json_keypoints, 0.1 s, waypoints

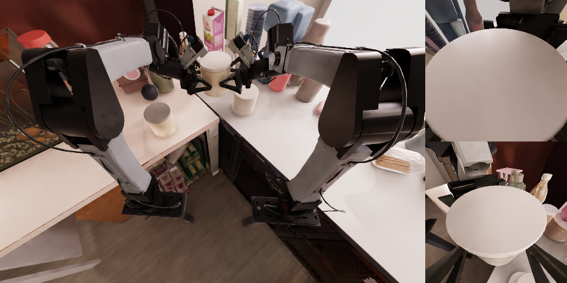R 403 -12 225, 20 92 -35, 97 -22 -3, 91. L 401 61 213, 25 -84 -49, -96 -28 -1, 92. Camera -75 -1 563, 51 5 -86, 6 -100 -3
{"right": {"points": [378.9, -121.6, 266.9, 348.5, 0.8, 226.8, 457.1, -24.3, 223.0]}, "left": {"points": [371.0, 161.6, 271.7, 347.0, 45.2, 213.2, 454.6, 76.7, 213.8]}}

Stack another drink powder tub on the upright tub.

{"right": {"points": [372.3, -170.9, 281.6, 357.1, -46.9, 244.7, 454.1, -76.4, 245.1]}, "left": {"points": [410.7, 79.8, 265.3, 365.0, -30.5, 213.1, 466.5, -26.1, 213.9]}}
